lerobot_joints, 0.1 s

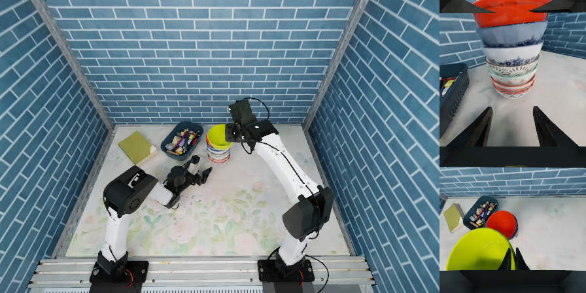R joints 26 99 107 -53 9 19, 432 -122 291, 69 15 -71, 11 -99 -11, 9. L joints -32 124 48 65 7 1, 427 3 68, 75 -64 -18, -65 -76 0, 64. Camera -127 -58 883, 64 -1 -77, -1 -100 0
{"right_j1.pos": 26.2, "right_j2.pos": 99.3, "right_j3.pos": 106.6, "right_j4.pos": -52.8, "right_j5.pos": 9.2, "right_j6.pos": 18.6, "right_grip.pos": 10, "left_j1.pos": -32.3, "left_j2.pos": 124.1, "left_j3.pos": 48.0, "left_j4.pos": 65.5, "left_j5.pos": 7.4, "left_j6.pos": 1.4, "left_grip.pos": 70}

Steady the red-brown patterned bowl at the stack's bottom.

{"right_j1.pos": 27.1, "right_j2.pos": 106.6, "right_j3.pos": 114.9, "right_j4.pos": -54.7, "right_j5.pos": 12.9, "right_j6.pos": 24.8, "right_grip.pos": 0, "left_j1.pos": -32.3, "left_j2.pos": 124.1, "left_j3.pos": 48.0, "left_j4.pos": 65.5, "left_j5.pos": 7.4, "left_j6.pos": 1.4, "left_grip.pos": 69}
